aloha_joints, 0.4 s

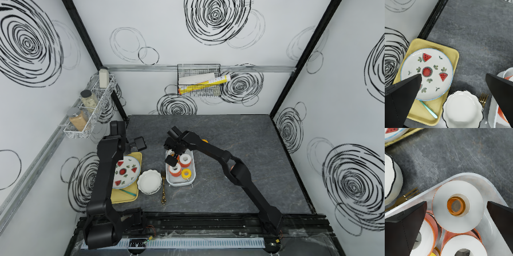R joints 51 141 129 -50 -8 -14, 356 165 89, 19 44 -88, 92 -40 0, 82. L joints 8 70 72 -61 -8 -14, 288 369 240, 48 21 -85, 41 -91 1, 85. Camera -123 58 896, 64 -1 -77, -1 -100 0
[0.137, 1.224, 1.258, -1.069, -0.146, -0.248, 0.99, 0.887, 2.469, 2.253, -0.875, -0.132, -0.245, 0.95]

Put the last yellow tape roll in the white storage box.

[0.137, 1.224, 1.258, -1.069, -0.146, -0.248, 0.99, 0.887, 2.475, 2.291, -0.910, -0.133, -0.245, 0.92]
